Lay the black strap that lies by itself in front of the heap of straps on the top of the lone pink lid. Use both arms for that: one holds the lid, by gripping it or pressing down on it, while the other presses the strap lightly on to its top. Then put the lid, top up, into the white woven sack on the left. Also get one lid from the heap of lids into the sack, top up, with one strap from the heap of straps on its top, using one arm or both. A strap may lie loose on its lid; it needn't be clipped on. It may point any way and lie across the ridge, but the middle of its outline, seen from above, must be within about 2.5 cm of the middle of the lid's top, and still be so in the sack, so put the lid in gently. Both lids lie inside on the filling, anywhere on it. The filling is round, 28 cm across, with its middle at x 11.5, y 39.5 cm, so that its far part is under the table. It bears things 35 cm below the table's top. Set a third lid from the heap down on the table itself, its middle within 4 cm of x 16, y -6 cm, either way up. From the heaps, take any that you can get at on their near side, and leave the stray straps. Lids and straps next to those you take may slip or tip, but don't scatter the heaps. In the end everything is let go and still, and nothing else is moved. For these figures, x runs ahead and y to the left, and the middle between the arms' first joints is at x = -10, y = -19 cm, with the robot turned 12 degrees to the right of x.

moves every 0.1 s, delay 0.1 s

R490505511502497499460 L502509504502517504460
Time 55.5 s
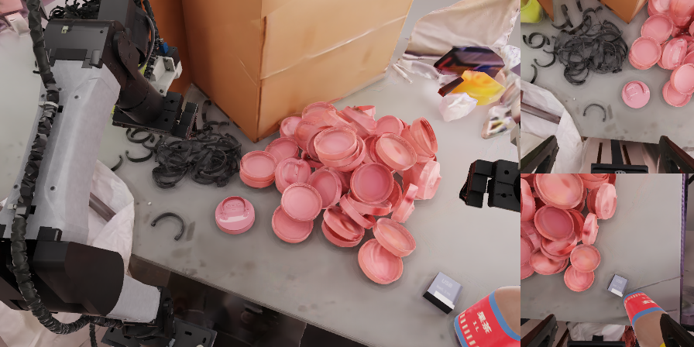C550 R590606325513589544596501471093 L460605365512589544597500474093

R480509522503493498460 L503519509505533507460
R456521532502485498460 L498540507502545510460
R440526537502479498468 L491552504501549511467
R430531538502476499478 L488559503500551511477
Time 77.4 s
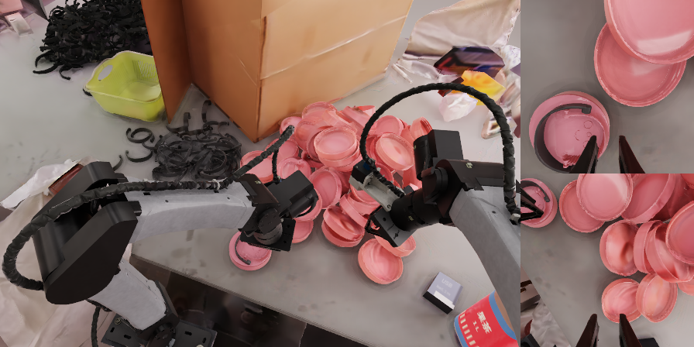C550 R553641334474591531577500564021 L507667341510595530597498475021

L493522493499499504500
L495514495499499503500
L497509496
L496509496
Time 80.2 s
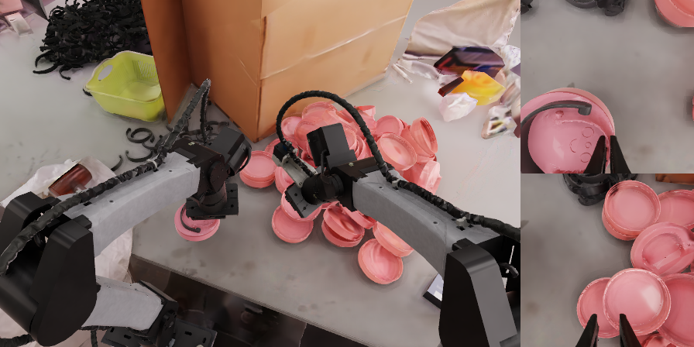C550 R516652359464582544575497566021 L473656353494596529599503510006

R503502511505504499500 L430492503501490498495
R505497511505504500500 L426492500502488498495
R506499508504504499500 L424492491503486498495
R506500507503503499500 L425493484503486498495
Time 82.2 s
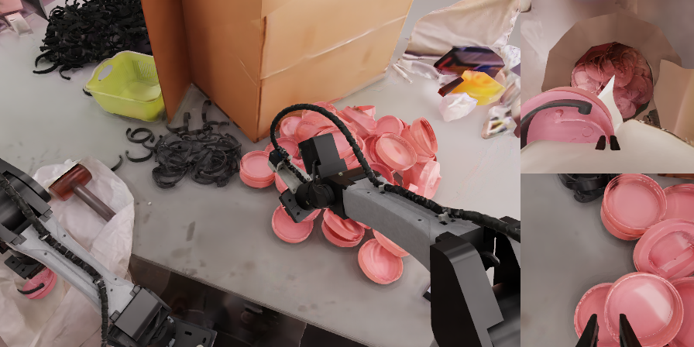C550 R515655360466581547577495564021 L361708346478597511552502586006

L457560516507497508495
L463562514506498508495
L471561511506499507495
L476560508505499506495
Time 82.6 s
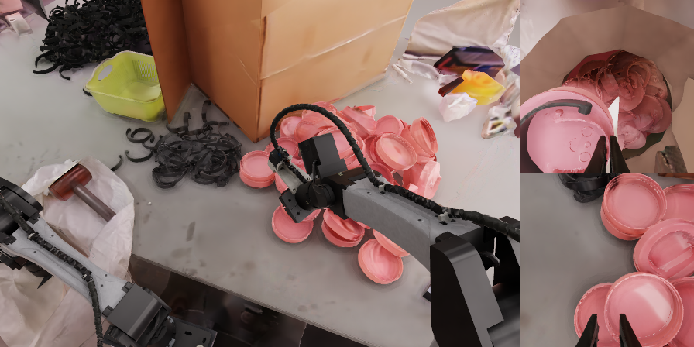C550 R515655360466581547577495564021 L354733349477597511550502587006

L480551506505499505495
L482543506504499504495
L483529506504499504495
L482519506505499505495
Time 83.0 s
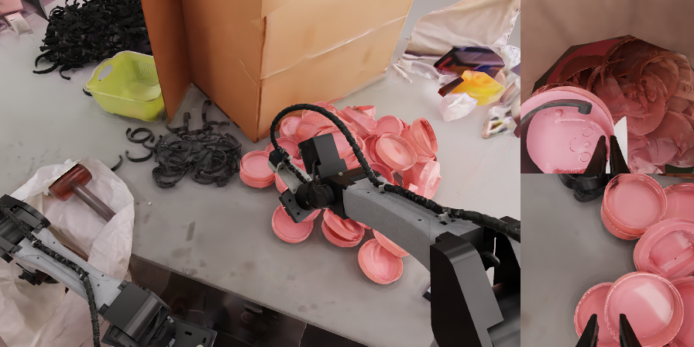C550 R515655360466581547577495564021 L355754348478597511550502587006

L483511506504499505495
L483508506504499504495
L483503506504499504495
L485499505504499503495
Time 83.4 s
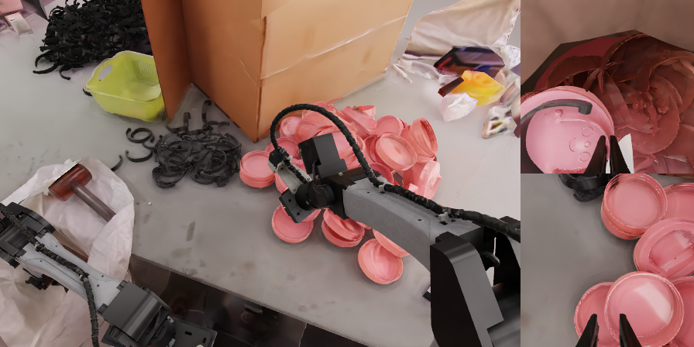C550 R515656360466581547577495564021 L354760349476596511549502587006

L489499503503499502495
L490499502503499502495
L490499502503500502495
L490499502503500502495
L491499502503500502495
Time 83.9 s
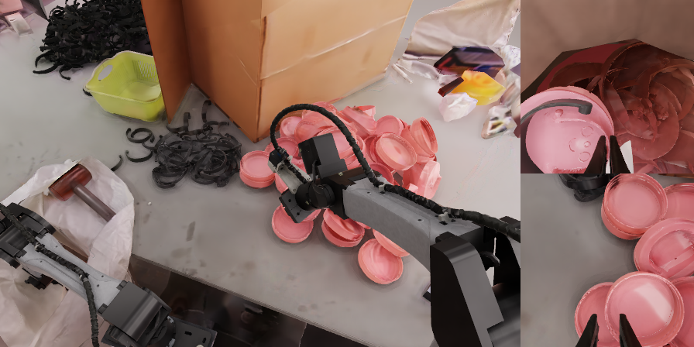C550 R515655360466581547577495564021 L352760349475596512549502587005

L493499502
L495499502
L496499501
L498499501
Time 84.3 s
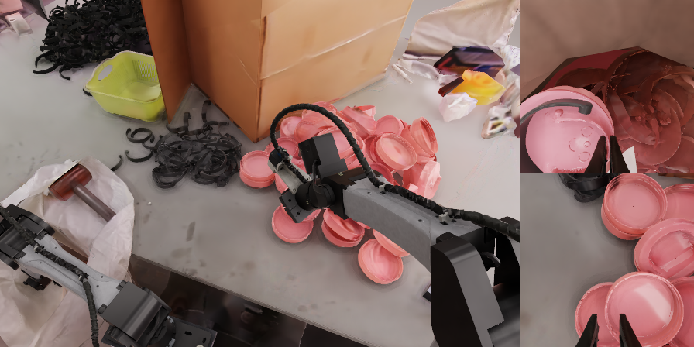C550 R515655360466581547577495564021 L351760350474596513549501587005

hold
hold
hold
hold
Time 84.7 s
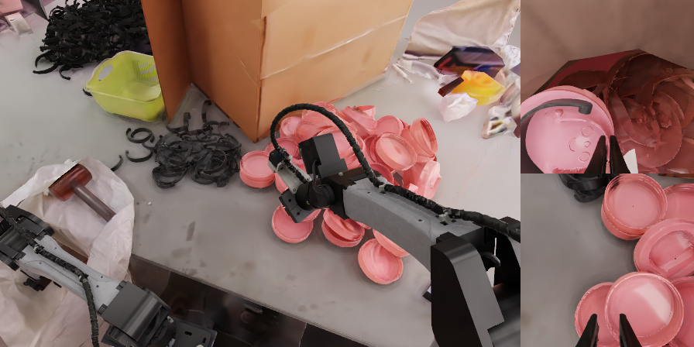C550 R515655360466581547577495564021 L350760350474595514548501587005

R497503507505500502500 L500499501500500500514
R494505514509500503500 L500498501500500500513
R496517510507500503500 L500498501500500500511
R498525507505500502500
R500532502501500501500
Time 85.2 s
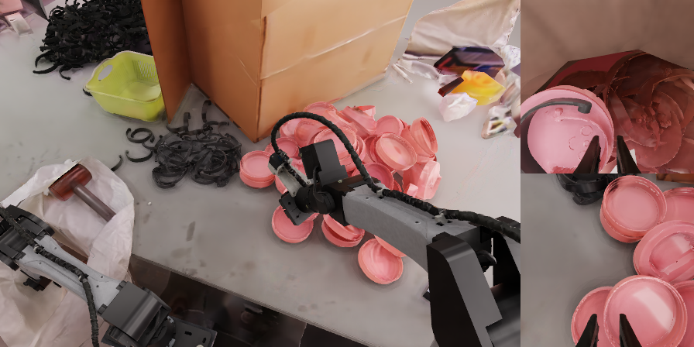C550 R515658361464578551577494564021 L350760350474595514549501587017

R501536499
R500526501
R499516503
R498507506
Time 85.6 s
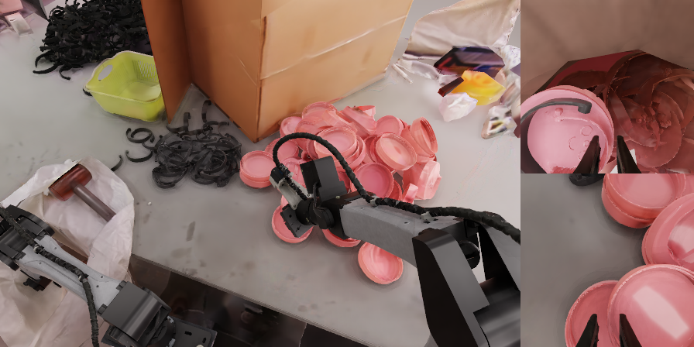C550 R516666359464579550577494564021 L350760350474595514549501587017

R498506505
R499508503
R499509503
R500509501
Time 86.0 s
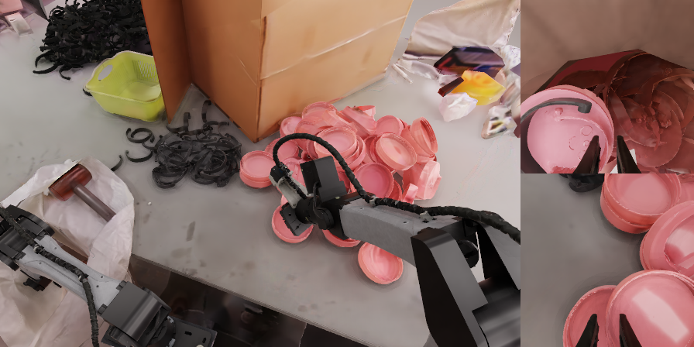C550 R515666360464577552577493564021 L350760350474595514549501587017

R500507500
R500503500
hold
hold
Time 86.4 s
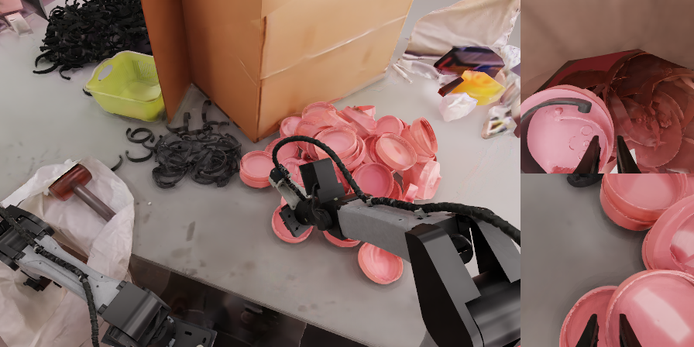C550 R515667360464578551577494564021 L350760350474595514549501587017

hold
hold
R500500500499500500479 L500492499
R500500500499500500479 L501486499499500499500
R502494493495500498493 L501466499499500498500
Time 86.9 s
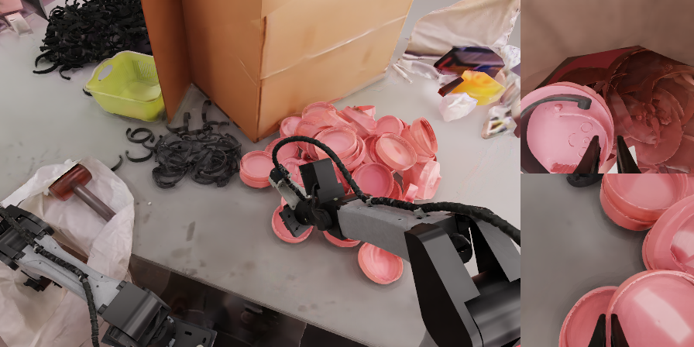C550 R515668360464578551577494564006 L352759349475596513549501587017

R503490486491501496495 L497449501
R491479484490504496495 L497429502500502500500
R479468486493508496495 L497419503500504501500
R455470478494508496495 L503419501501509501500
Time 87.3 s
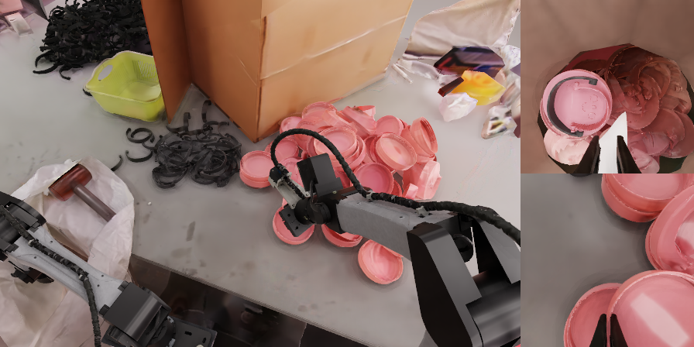C550 R514666358467583545578497563005 L353743348477597512549501587017

R440477471493506495495 L509424499501514501500
R434488464490506494495 L521433494501519499500
R435499463488506492495 L528439490500522497500
R440510466489506492495 L534443486500524496500
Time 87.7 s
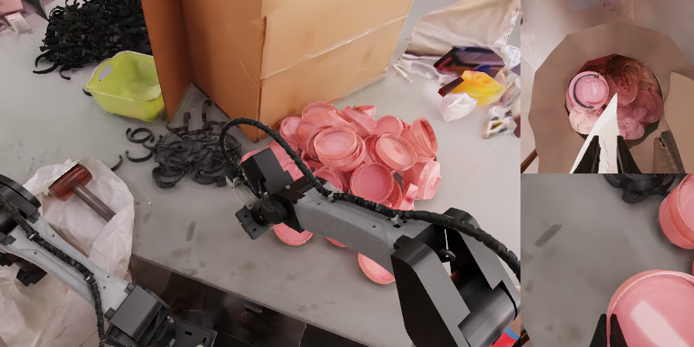C550 R491659350467586539576499565005 L356717348476596517559501580017

R443513470491505493495 L537443485500526496500
R454515482496503497495 L542444486500528496500
R463515492500502499495 L545444487500529496500
R483517498 L547445491501529496500
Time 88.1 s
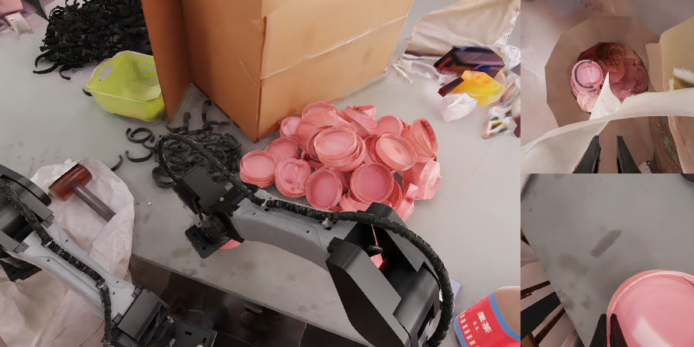C550 R470665340471591530575502567005 L366696343482596521577500564017

R493517503502503499495 L549447494501529495500
R499512505502503499495 L552450500501529495500
R502512503502503499495 L555453506500528495500
R505511501501502498495 L557458514500528495500
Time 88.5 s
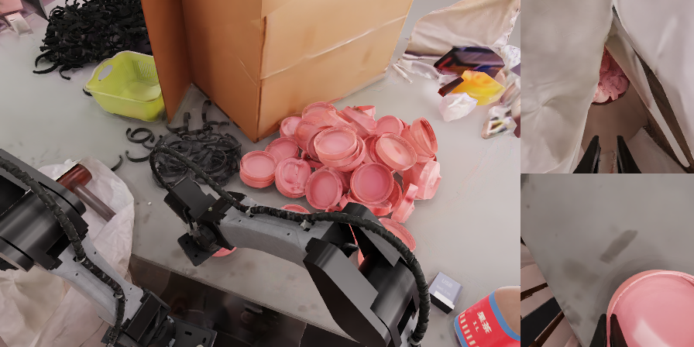C550 R467670340471591530575502566005 L378677340487596526590500543017

R505510500501502497495 L559461522500528496500
R504506502501502498517 L558466528501527496500
R503503502502502498517 L556467532501525497500
R506499500501502497513 L553469537502524498500
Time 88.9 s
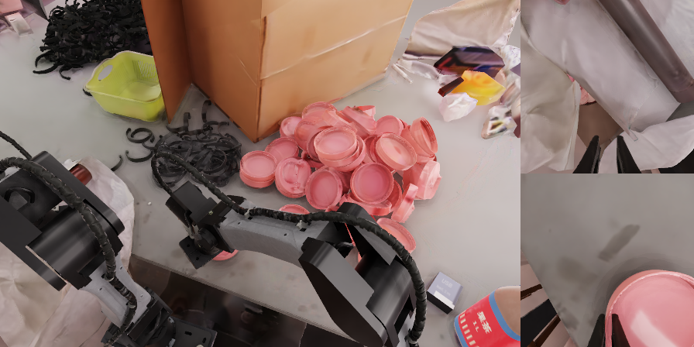C550 R467673340472591530575502566014 L396664347496596528599500515017

R509496497499502495500 L552469541502524498500
R509487497499502495500 L552472542502523499500
R508477498499502496500 L553475543502523499500
R506463510504505503500 L554479543503523499500
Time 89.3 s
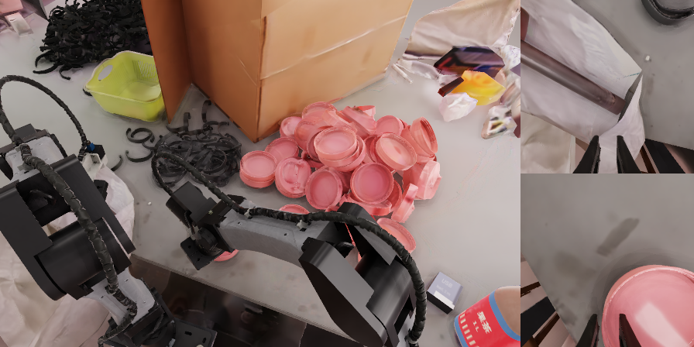C550 R468673339474593528575501566021 L414656359504596529599500487017

R506453520507508510500 L554482543503522499500
R519447533510514517500 L555487544503522498500
R532443545512519522500 L556493545501522498500
R547449549512522524500 L558498544500522498500
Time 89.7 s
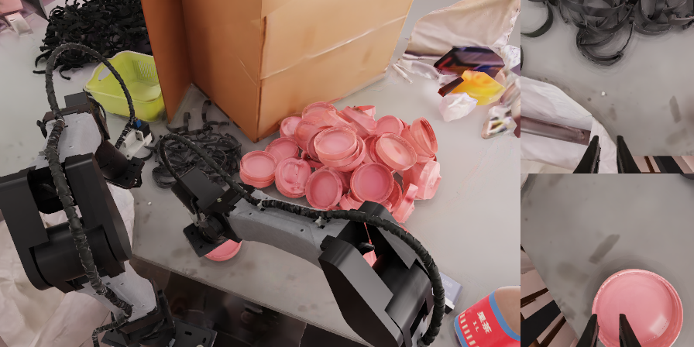C550 R472664344469589534580505560021 L433651371511595529591502459017

R552455550512523525500 L559500544501522498500
R552459550513523526500 L560502542501522497500
R550459553515523526500 L560503541500522497500
R549460556519523526500 L559505541501522497500
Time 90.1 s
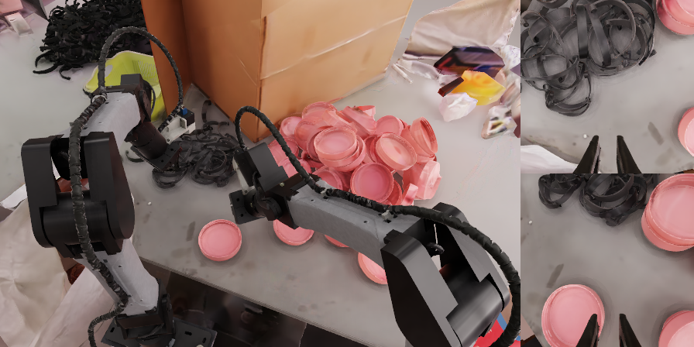C550 R492655360464578551591518537021 L452651383519595525578501437017

R550462558522523526500 L558507540501523498500
R552483551517519518500 L550520533501519498500
R554501546511516512500 L543532529501515498500
R534501531508509507500 L526528519500509498500
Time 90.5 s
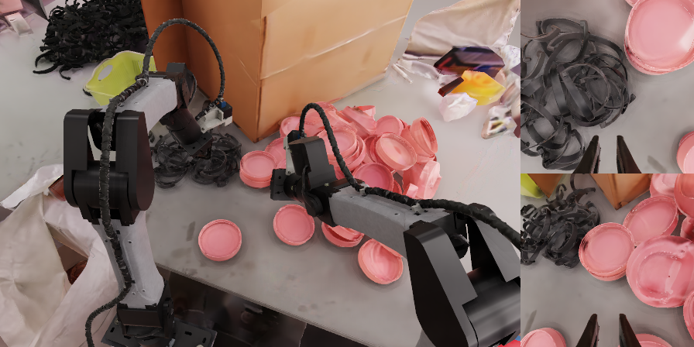C550 R512653376466563569593531517021 L469655394524595520562500422017

R513503516504504504500 L515516515502505498500
R498497504503500502500 L507503512503503498500
R492491502504498502500 L506499511503502498500
R494492501503499502500 L506500509502502498500
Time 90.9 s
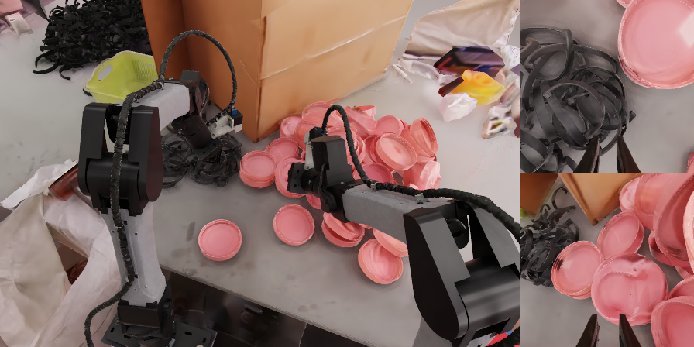C550 R520655381469561573593534512021 L473661395525595517559499419017

R495493501503500501500 L506499509502502498500
R496495501 L506500508502502498500
R498496500 L504502505
R501497500 L503502502
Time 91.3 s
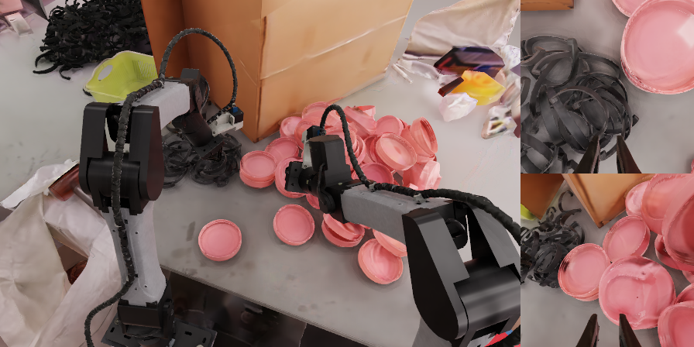C550 R519654382467559574593535514021 L474660397526595519558500419017

R502499500 L502501501
R502498500
R501498500
R501498500
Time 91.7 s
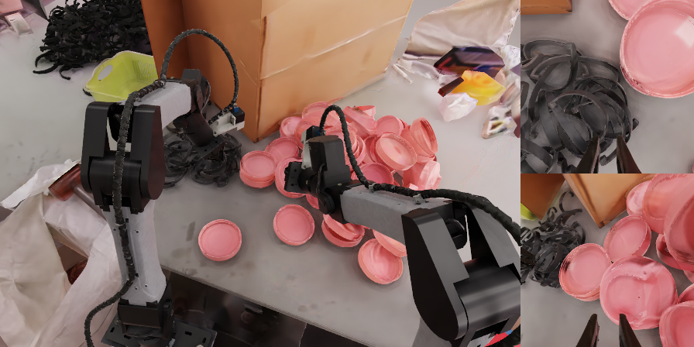C550 R518654381467558574593535514021 L474661398527594519557500418017

R501498500
R501498500
R501497500
R501498500
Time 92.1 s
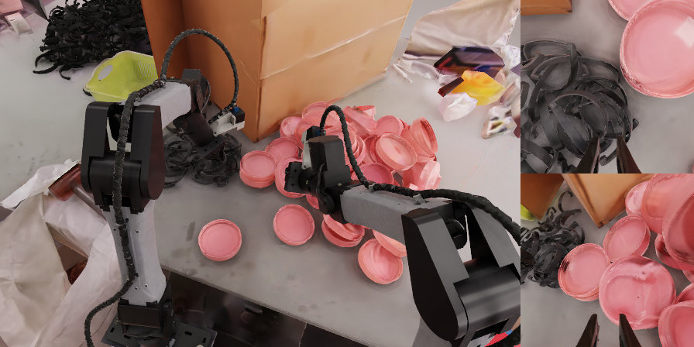C550 R519654381467559574593535513021 L474661398527594519557500418017

R500497500
R500498500
R500498500
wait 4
R497499506503500502500 L500505507502495500500
R494498512506501504500 L500510514504490499500
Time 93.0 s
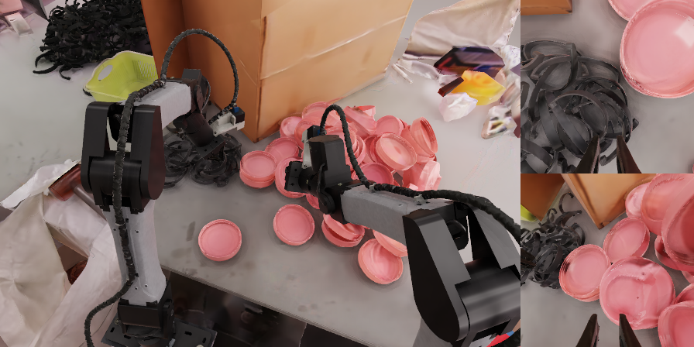C550 R519653382467558575593535513021 L474660398527594519557500418017

R492505514506501504500 L501519511503491499500
R490517514503501503500 L501529502499493500500
R490529510 L499532495497495501500
R491534508 L498530493496497502500
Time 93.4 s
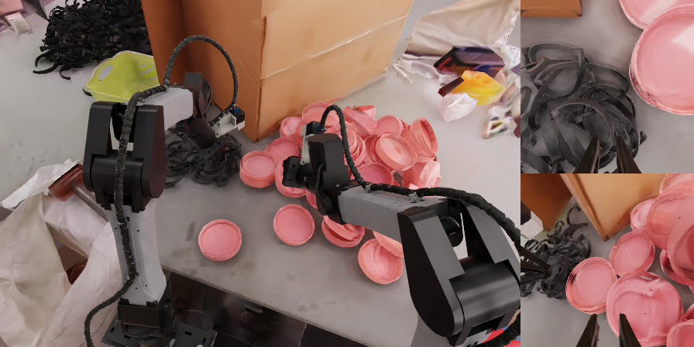C550 R517652385466552579592537515021 L475665400528593523562501421017

R494524506 L497520495498497502500
R497515505 L497512498499498502500
R498511503 L497508498
R498511502 L497507498
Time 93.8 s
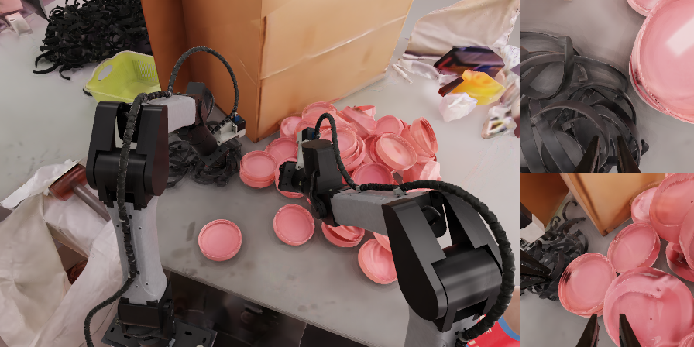C550 R515657386466552578592537515021 L476669399528594521562499422017

R499512502 L497507498499498502500
R498513501 L496507497499498502500
R499512500 L497506497
R499508500 L498505497
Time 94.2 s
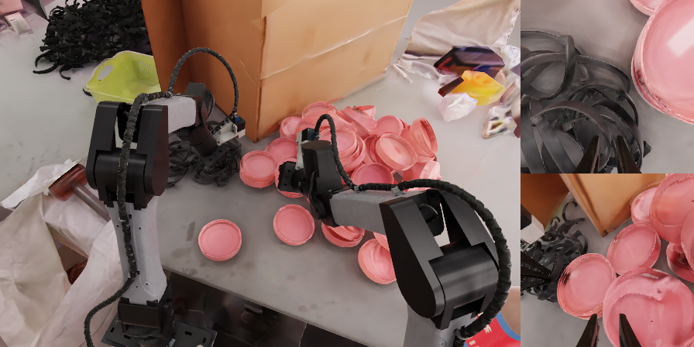C550 R515658386466552578592537515021 L475670399527594521563500422017

R499503501 L499502499
R500500501
hold
hold
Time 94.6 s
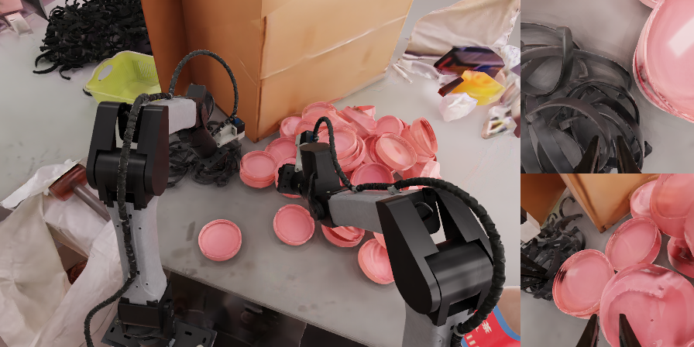C550 R515660386466553578592537514021 L475671399525594521564500423017

hold
R500499501500499500479
R500499500500499500479
R500499500500499500494
hold
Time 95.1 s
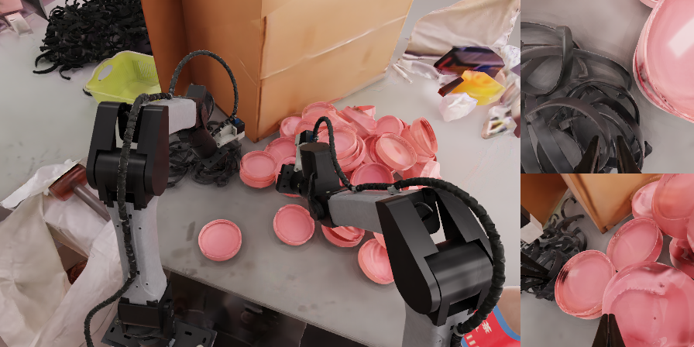C550 R515659386466552578591538515002 L475671399525594521564500423017

hold
hold
R499499500498500499498
R497498499
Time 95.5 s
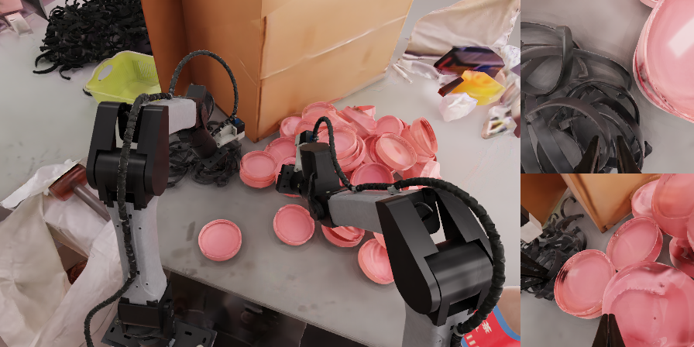C550 R515660386466553578591538514002 L475671399525594521564500423017

R492493499497501499498
R488489499497502499498
R480480497496502498498
R476474495495503497498
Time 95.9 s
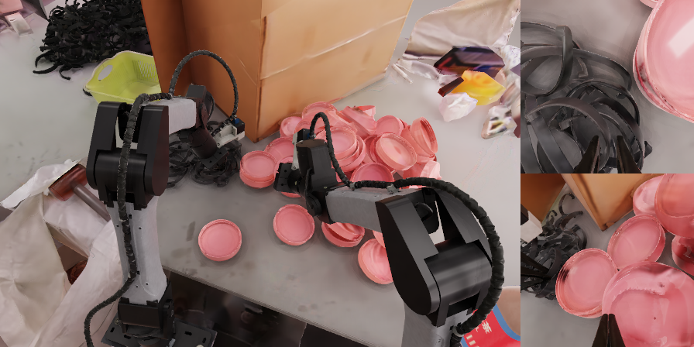C550 R513659386467556576592537513002 L475671399525594521564500423017

R481475478489506494498
R489479462484510491498
R499487439479512488498
R505491425477513486498
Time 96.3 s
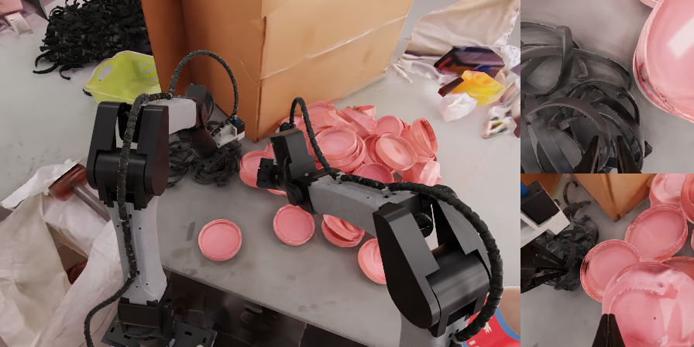C550 R504654381472566570594532508002 L475671399525594521564500423017

R511499416475513485498
R514505413474514484498
R516508412473515483498
R517509412473515483498
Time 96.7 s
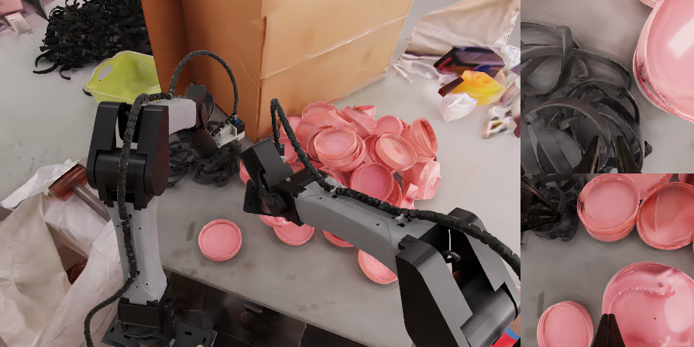C550 R501654357486584553598519495002 L475671399525594521564500423017

R511511424478513486498
R506513437484511490498
R503518458491507493498
R502526474496504495498
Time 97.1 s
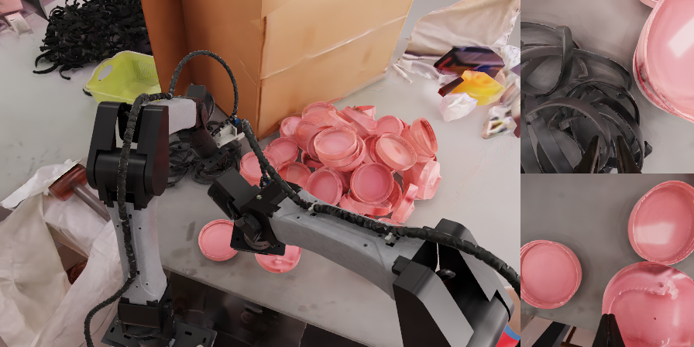C550 R498659335499594534599507485002 L475671399525594521564500423017

R509531484497504495498
R512533489497503494498
R510526493498503495498
R509520495499502496498
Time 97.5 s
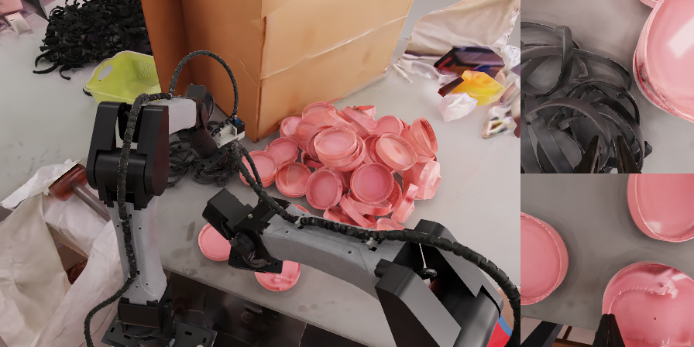C550 R499667330502595530599503483002 L475671399525594521564500423017

R508513495500502496498 L500500500500500500482
R509510495499502496498 L500500500500500500482
R509508495499502496520 L501493495497499500495
R510507494499501496520 L502487489494499501500
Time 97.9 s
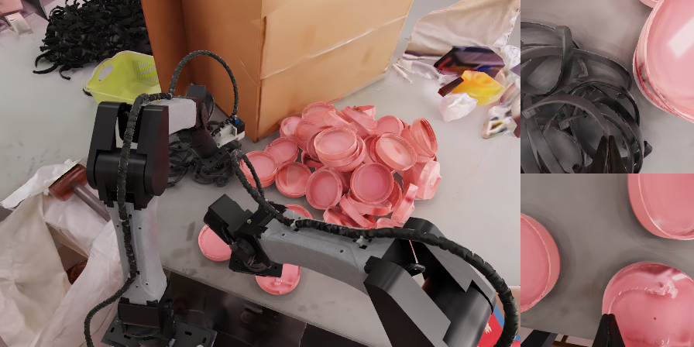C550 R499670330503595530598503483005 L475671399525594521564500423003

R513501492498501494515 L508472486496499500500
R516497489497501493500 L513458487500498500500
R515487490497501493500 L517452475505498500498
R513478491498501494500 L519450465508497499498
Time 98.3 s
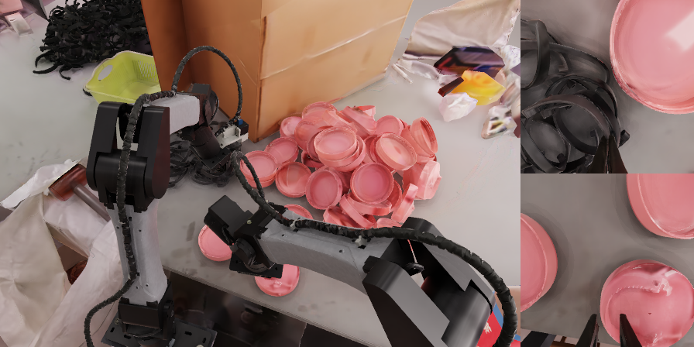C550 R500671329504596529599501483021 L478667393525596515563496423003

R521465492498497495500 L518462444505497500498
R531458490498493496500 L517476431502496501498
R552452486497491496500 L518487426500494502498
R566452484496490497500 L520491427500493502498
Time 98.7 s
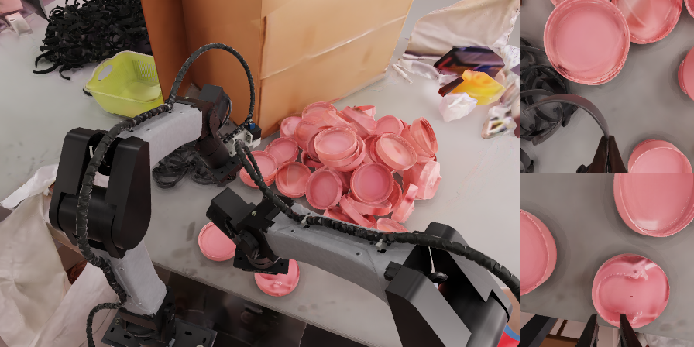C550 R503662328504596528599500486021 L486656374527594519561498421003

R577460479495489496500 L525493433501491501498
R579470474493486495500 L528495438502490501498
R578479473492484496500 L533500441503489500498
R576484474492483497500 L536502444503488500498
